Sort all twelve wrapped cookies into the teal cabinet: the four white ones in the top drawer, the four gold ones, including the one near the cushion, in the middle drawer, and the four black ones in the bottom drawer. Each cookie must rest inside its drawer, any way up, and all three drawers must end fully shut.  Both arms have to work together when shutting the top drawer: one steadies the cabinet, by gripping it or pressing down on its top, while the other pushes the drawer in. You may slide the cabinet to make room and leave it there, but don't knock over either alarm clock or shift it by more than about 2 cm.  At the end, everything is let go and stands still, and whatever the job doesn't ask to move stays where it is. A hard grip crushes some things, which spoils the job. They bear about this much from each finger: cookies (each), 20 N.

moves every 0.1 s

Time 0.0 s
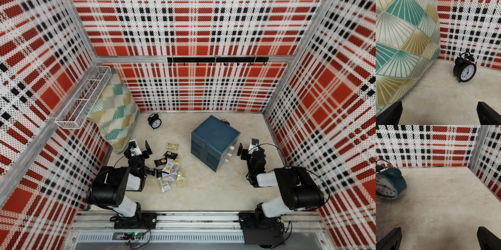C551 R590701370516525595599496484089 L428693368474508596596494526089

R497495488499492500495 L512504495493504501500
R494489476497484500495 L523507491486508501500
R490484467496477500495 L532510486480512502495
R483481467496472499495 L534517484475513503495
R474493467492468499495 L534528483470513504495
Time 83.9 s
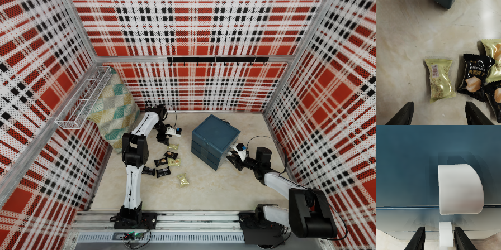C551 R557700352431539561567502574034 L469708382532595494482501402061

R500500500500500500473 L506514498500492500500
R500500500500500500473 L511528497500484500500
R499500499500500501486 L511534498500486500500
R498500499500499501494 L510530508504490500500
R498500499500499500494 L508521515506495499500
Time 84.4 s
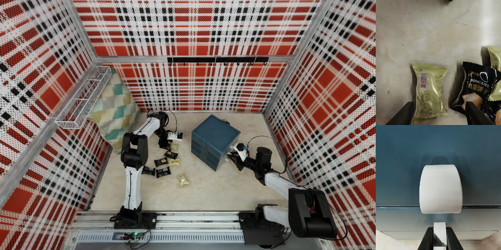C551 R558700352432539562568502574013 L471718378532595494493496400061

R499500499500499500494 L504519513505497500500
R503503490498496500490 L503518510504498500500
R508506481497494500490 L502521506
R515507469497492501490 L501520504
R519508461497492501490 L501517504
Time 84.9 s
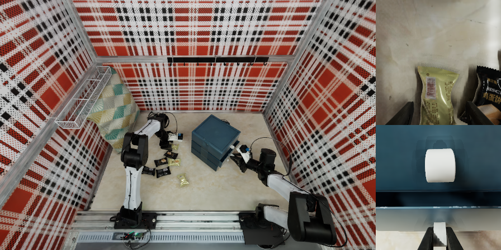C551 R563700348431539561567501574013 L471721380533594499495501400061

R520508455497491502490 L501515504
R510508463496491502490 L501515502
R511506463497491502490 L501515500498499501495
R514504462498492502490 L501514499498499501495
R516502459499492503490 L501514499498499501495
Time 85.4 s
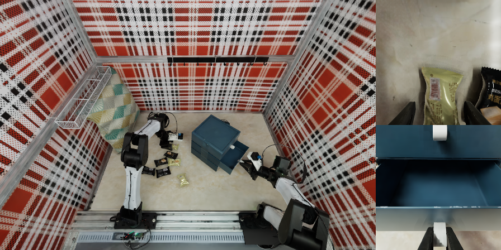C551 R574700339431538561566500575013 L472722381533594500495502400056

R520501461499494502490 L501514499498500501495
R522500465499495502490 L500514499498500501495
R519500475498497502490 L500513499498500501495
R515500484497499501490 L500511499498500501495
R507499490 L500507499499500501495
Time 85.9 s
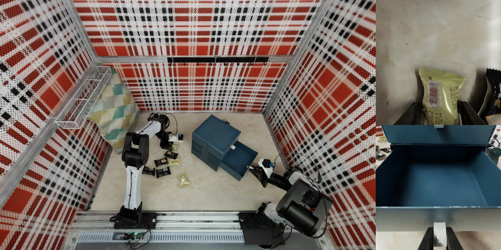C551 R584701331430537561566500575013 L472725381533594499496500400048

R503499494 L500502500500500501495
R501499496497500501490 L500500500500500501495
R500500497 L500500499500500501495
R500500497 L499500499500500501495
R500500497 L499500500500500501495
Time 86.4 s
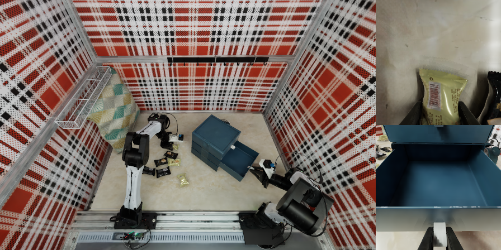C551 R584700330430537561566500575013 L472725381533594499496501400040

R500500497 L498500499500500501495
R499500498 L498500499500500501495
R499500498 L499500499499500501495
R498500498 L499500498499500501495
R498501498 L499500498499500501495
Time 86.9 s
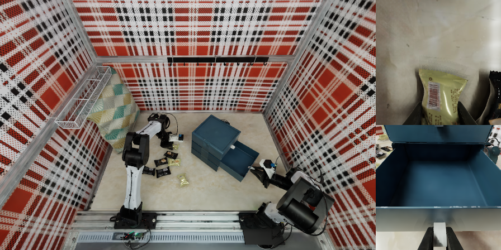C551 R585700330430538561566500575013 L472725381533594500496501400035

R498501498 L499500498499500500495
R498501498 L499500498499500500508
R498501498 L499500498
R498501498 L499485498
R498501499 L499470498
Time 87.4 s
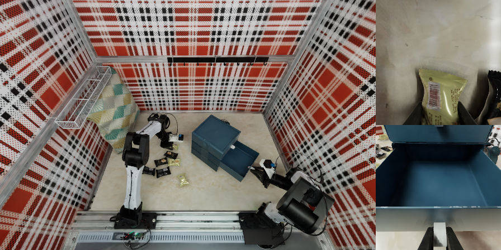C551 R585700330430538561566500575013 L472725380532595498496499400035

R498501499 L500463499
R498501499 L504456502503500499500
R499501499 L506456502504500498500
L507457500505500498500
L507457503506500497500
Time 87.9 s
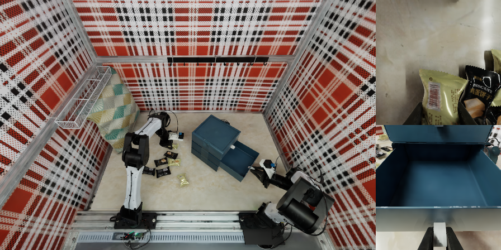C551 R585700330430538561566500575013 L472718378530595493495494400035

R499501499 L506460505507500497500
L506463506507500497500
L506466506507500497500
L506467506507500497500
L506468507507500497500
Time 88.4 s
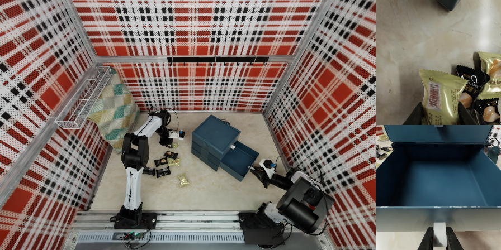C551 R585700330430538561566500575013 L472712376529595492495494400035

L505469507507499496500
L506469507508499496500
L506471507508500496500
L506473508508500496500
L505476508507500496500
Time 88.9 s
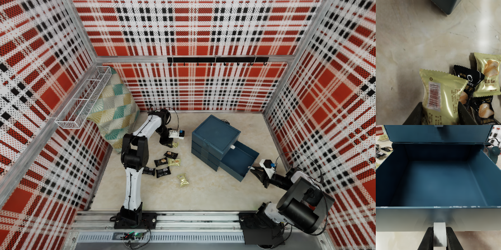C551 R585700330430538561566500575013 L473710376529595493496494400035

L505477509507500496500
L505477509508500496500
L505477510508500496500
L505479509507500496500
L505485508506500497500
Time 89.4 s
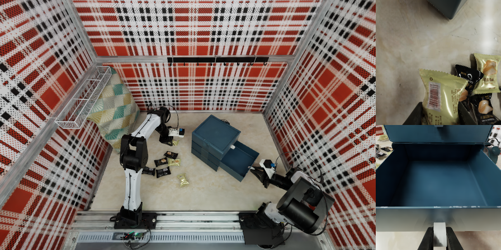C551 R585700330430538561566500575013 L473705377531595497495499400035

L504493505503500498500
L503501502
L502503501
L502503501
L501503500
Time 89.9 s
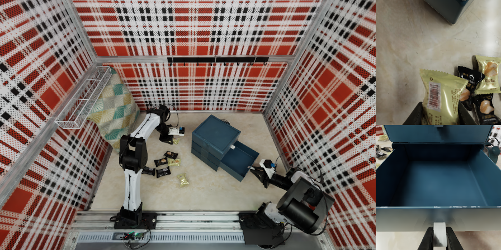C551 R585700330430538561566500575013 L474704378532595500496501400035

L500503500
L500503500
L500503499
L499503499
L499503499
L499503499
L499503499
L499503499
L500503499
L499503499
L499503499
L500503499
L502498485501497499500
L504493471502495497500
L506485461504493496500
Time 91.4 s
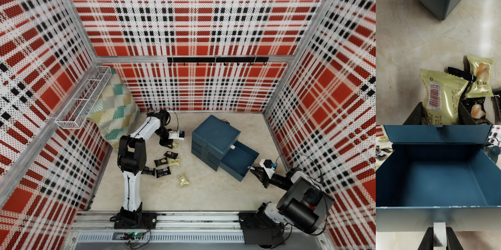C551 R585700330430537561566501575013 L473707371531595496498496400035

L510469466510491494500
L513464471513490493500
L513469471512490494500
L515475471510489494500
L517478470509488494500
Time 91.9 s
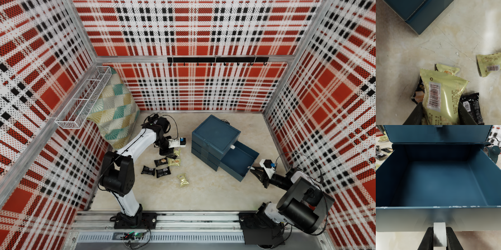C551 R585700330430537561566501575013 L478699353537593507508505400035

L517478471509488494500
L520477474510487494500
L522477477511486495500
L523478479510485495500
L526479482510484495500
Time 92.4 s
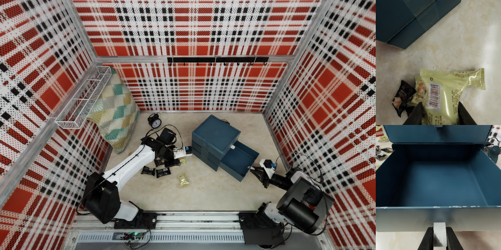C551 R585700330430537561566501575013 L487693337541589517517511402035

L528480486510483495500
L529481488510482495500
L531481492510482495500
L533481496511481494500
L534480499511481494500
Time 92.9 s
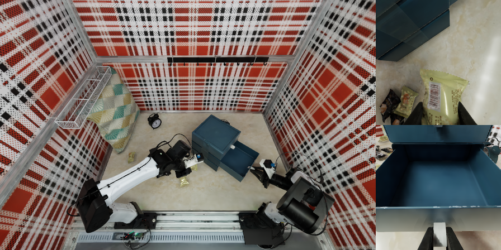C551 R585700330430537561566501575013 L500689327541587526527516405035

L536479502512481493500
L539477505512481493500
L542475508512482492500
L545473509512482491500
L544472508512482490500
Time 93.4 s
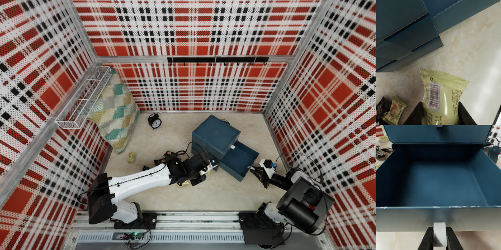C551 R585700330430537561566501575013 L517687320539584538540522411035

L544473507512482490500
L544473506512483490500
L544473506512483490500
L543473505512483490500
L543474509512483490500
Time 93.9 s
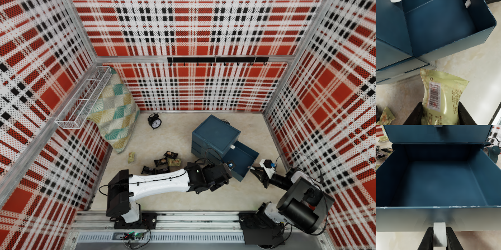C551 R585700330430537561566501575013 L535683316539578549552526418035

L543476512512483491500
L540478515511483492500
L537481524511483492500
L533484531511483493500
L531486536511484493500
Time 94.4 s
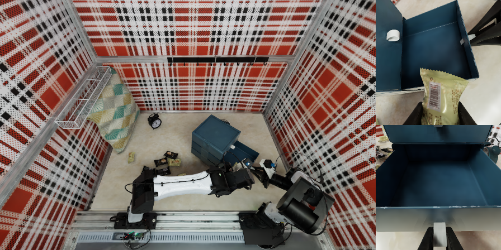C551 R585700330430537561566501575013 L554681319537571560564527428035

L529487540511484493500
L525488545511485494500
L523488548511485494500
L521494549511486495500
L519501547510486496500
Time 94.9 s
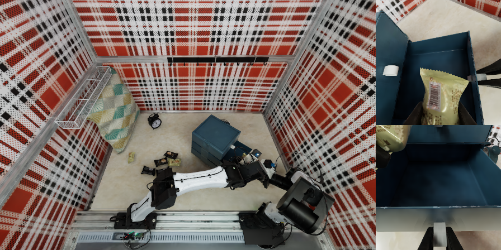C551 R585700330430537561566501575013 L567682332533564569574528439035

L517505544509487496500
L512514540507490498500
L506519536505492499500
L504519533504493499500
L505510527504494497500
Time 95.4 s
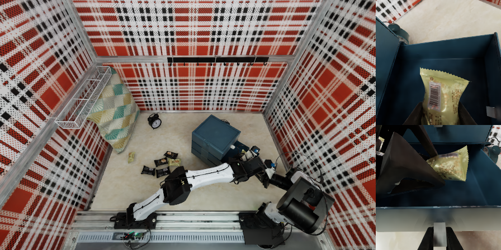C551 R585700330430537561566501575013 L571694343526564572578530445035

L507505524505496496500
L507502520504497496500
L507501519504497496500
L506502518504497497500
L505503516504497497500
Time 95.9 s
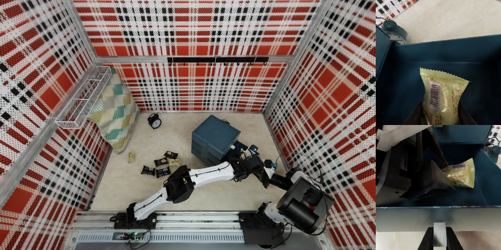C551 R585700330430538561566501575013 L572699347525565572578530446035

L505501514504498497500
L506499514504498497500
L506498514504498497500
L505500514504498497500
L505500513505498497500
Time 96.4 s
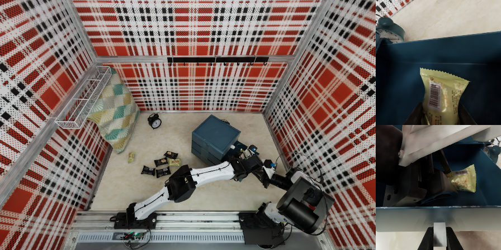C551 R585700330430538561566501575013 L573702349525565572579529446035

L504497512505498497523
L503497511505498498523
L502498510504498498513
L501499510504498499500
L501499510504497499500
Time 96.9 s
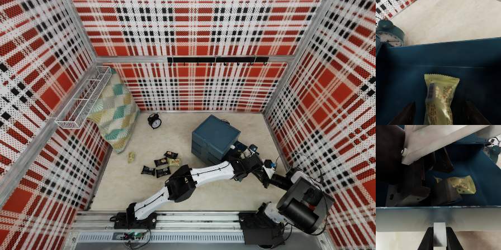C551 R585700330430538561566501575013 L574701349526564572579529446057

L501499509504497499500
L501498508504498499500
L500494506503498499500
L500493505503499499500
L499494503
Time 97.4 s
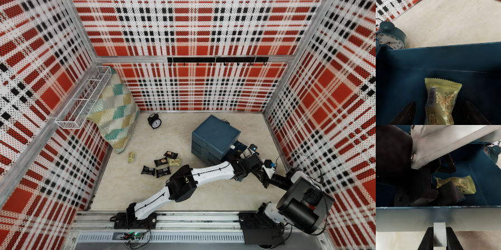C551 R585700330430538561566501575013 L574702351526562574580530448057

L499496503
L499497502
L499498501
hold
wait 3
L498481493500500499500
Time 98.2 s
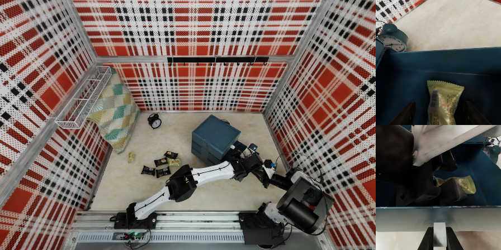C551 R585700330430538561566501575013 L574701352525561575580530448057

L495464487501500499500
L491448476502501498500
L488433466503501497500
L483431458503503496500
L478441454501504496500
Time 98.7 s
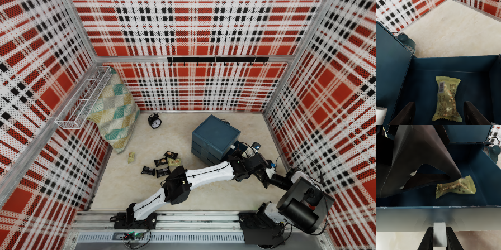C551 R585700330430538561566501575013 L571686344528559576580530448057

L470465456498506500500
L467483460496508502500
L468493461494509503500
L470493462493511501500
L472490461493512499500
